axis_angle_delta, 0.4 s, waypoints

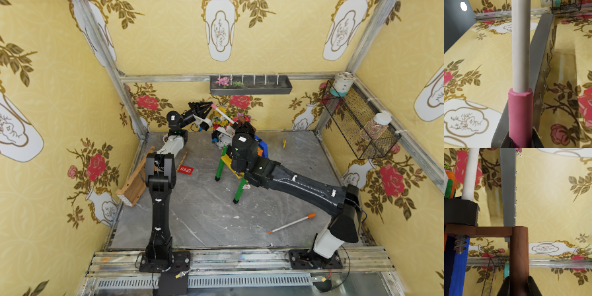R 372 -28 416, 98 -21 -1, 1 0 100, 15. L 580 117 362, 38 -87 30, 18 -25 -95, 16. Camera -140 64 889, 65 0 -76, -1 -100 -1

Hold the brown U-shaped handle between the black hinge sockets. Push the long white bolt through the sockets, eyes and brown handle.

right position: -0.1 -0.3 0.2; rotation: -0.57 0.00 0.82 0.8; gripper: 0.0
left position: -0.5 -0.6 0.0; rotation: 0.88 0.46 -0.13 8.0; gripper: 0.0
